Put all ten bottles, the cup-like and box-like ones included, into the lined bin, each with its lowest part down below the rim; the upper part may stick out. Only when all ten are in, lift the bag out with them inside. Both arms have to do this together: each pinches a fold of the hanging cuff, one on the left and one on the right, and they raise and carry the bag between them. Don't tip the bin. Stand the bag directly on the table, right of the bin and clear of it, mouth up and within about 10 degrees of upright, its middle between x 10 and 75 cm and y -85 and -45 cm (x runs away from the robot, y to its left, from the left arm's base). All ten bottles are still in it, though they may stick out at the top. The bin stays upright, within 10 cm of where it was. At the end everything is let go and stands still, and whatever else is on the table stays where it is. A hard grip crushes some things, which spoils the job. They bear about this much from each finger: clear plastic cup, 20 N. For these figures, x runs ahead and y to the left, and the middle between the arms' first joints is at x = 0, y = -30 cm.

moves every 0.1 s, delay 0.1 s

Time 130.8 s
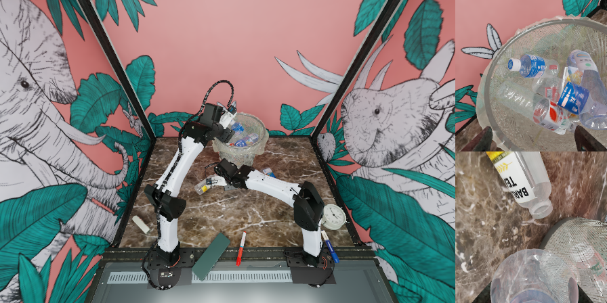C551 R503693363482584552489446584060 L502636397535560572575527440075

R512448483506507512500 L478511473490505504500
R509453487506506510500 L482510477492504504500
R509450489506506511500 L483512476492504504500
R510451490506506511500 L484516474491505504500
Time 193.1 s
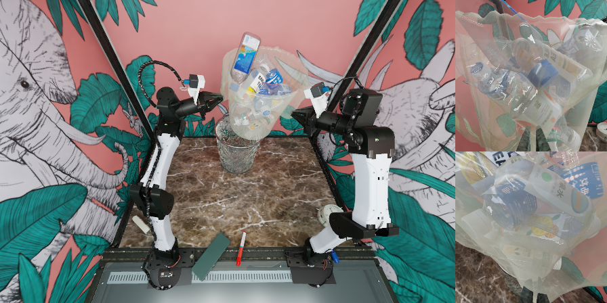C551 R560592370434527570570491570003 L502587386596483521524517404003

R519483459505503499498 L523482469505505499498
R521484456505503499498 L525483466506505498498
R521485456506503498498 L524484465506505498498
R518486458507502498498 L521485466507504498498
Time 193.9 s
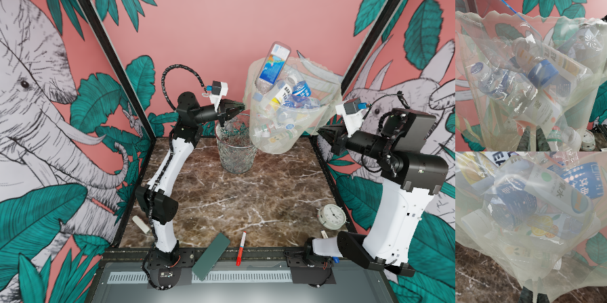C551 R577593349445532577580494560003 L522589374598482508510512401003

R513505467506501496498 L517508473506505495498
R511506470506501497498 L515509476506504496498
R509510474506500496498 L512513479505504495498
R507513479506499496498 L510517480505503495498
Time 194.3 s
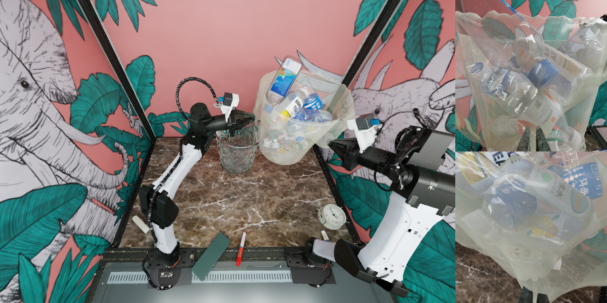C551 R584598340451535580584494554003 L531597368598481502504509400003

R504513483506498497498 L507516483505502495498
R504516487506497497498 L505519485505501495498
R503518489506496496498 L504521486505501495498
R502517491506496497498 L502519488505500495498
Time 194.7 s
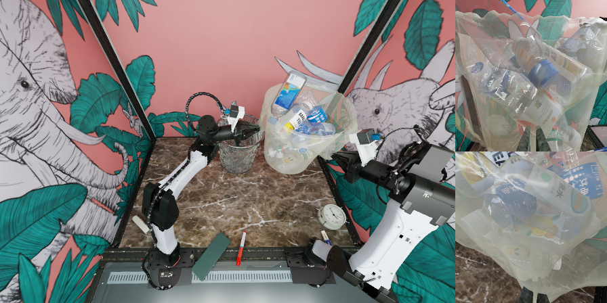C551 R589609335455539580586494551003 L537609365598479499500505400003

R501519493506495497498 L501521488505500495498
R501522494506495497498 L501524489506499495498
R501521495505495497498 L500522490505499495498
R501523496505495498498 L500524490505499496498
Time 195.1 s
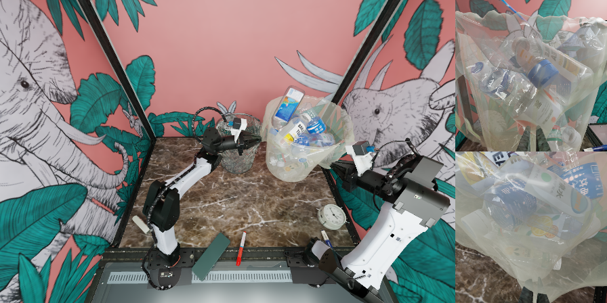C551 R591617333456541580586494551003 L539619364598478499500503400003

R502525496506494497498 L501526491505499496498
R502525497506495498498 L502526492505499496498
R502526498506494497498 L503529493505498496498
R502528498506494497498 L502531492505498496498
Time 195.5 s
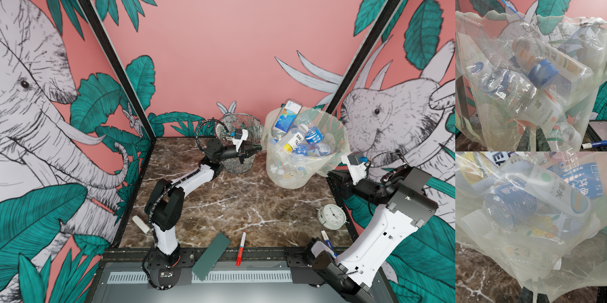C551 R593628332456543579586495551003 L541631362597478500501500400003

R501525498506494497498 L501526492506498496498
R502527498507494498498 L502527492506498496498
R503529498507494498498 L503528492507498496498
R502525498507494499498 L501523492507499496498
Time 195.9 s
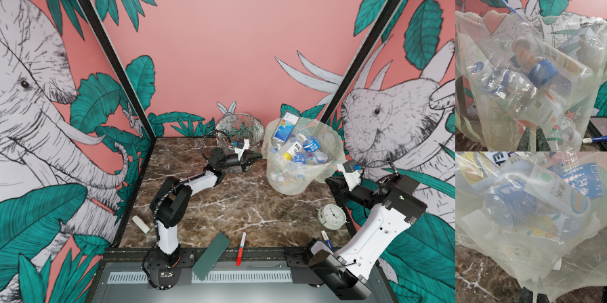C551 R597640331455546576585497552003 L543644361598478503502497400003

R502524498507495499498 L502522493507499497498
R502525498508495499498 L503521493508499497498
R502527498508495500498 L503522493507500498498
R503526498508495500498 L504521494507500498498
